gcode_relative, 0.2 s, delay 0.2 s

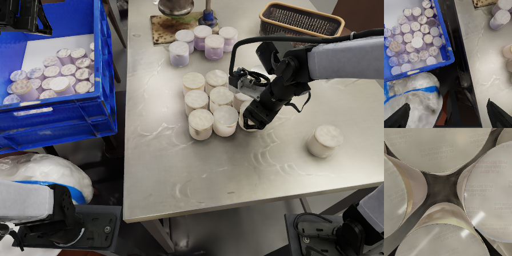R 300 -127 31, 16 25 -96, 82 -57 -1, 65. L 276 343 313, 51 1 -86, -1 -100 -2, 92. Camera -95 9 565, 55 5 -83, 5 -100 -3

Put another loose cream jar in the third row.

T1 G91 G1 X-0.4 Y-0.2 Z0.2 A0.0 B0.0 C0.0 S61.8
